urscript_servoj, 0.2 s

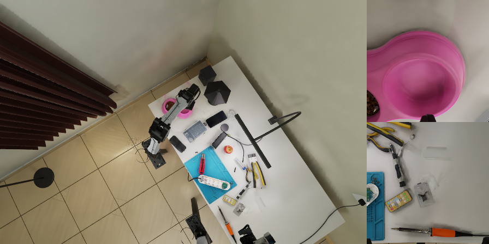R joints -12 77 98 -84 -6 -12, 274 -343 309, 47 2 -88, 1 -100 -1, 95. L joints 23 118 100 -71 -1 -13, 365 457 93, 0 2 -100, 58 -82 -2, 2. Camera 207 216 1360, 7 12 -99, 85 -52 -1
servoj([-0.2177, 1.3389, 1.7085, -1.4680, -0.1134, -0.2039]) # right
rq_move(0) # right
servoj([0.4000, 2.0592, 1.7372, -1.2412, -0.0180, -0.2220]) # left
rq_move(250) # left

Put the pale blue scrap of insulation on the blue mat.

servoj([0.3017, 1.9754, 1.7471, -1.3633, -0.0034, -0.2160]) # left
rq_move(254) # left
